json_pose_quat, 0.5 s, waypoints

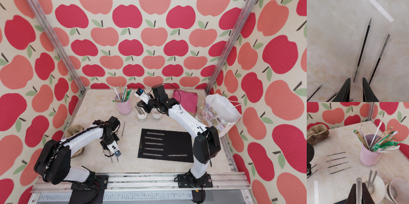R 384 25 249, 35 77 -53, 92 -40 2, 7. L 191 198 42, -8 -6 -100, -62 78 0, 18. Camera -114 -48 890, 63 -2 -78, -1 -100 1
{"right": {"position": [0.384, 0.025, 0.249], "rotation": [0.258, -0.728, -0.484, -0.411], "gripper": 0.007}, "left": {"position": [0.191, 0.198, 0.042], "rotation": [0.047, 0.330, -0.943, 0.015], "gripper": 0.018}}

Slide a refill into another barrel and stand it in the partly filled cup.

{"right": {"position": [0.419, 0.044, 0.227], "rotation": [0.281, -0.684, -0.475, -0.477], "gripper": 0.000}, "left": {"position": [0.190, 0.198, 0.042], "rotation": [0.046, 0.332, -0.942, 0.012], "gripper": 0.019}}
